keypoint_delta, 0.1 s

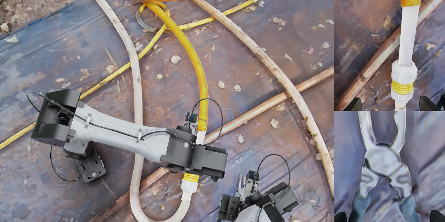R 210 985 -15, -2 100 -1, 96 1 -26, 89. L 48 880 128, 10 99 12, 97 -7 -22, 64. Camera 1003, 0 96 29, 100 0 0

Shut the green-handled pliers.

R499500501495500500504500498 L499475496509495487519505486
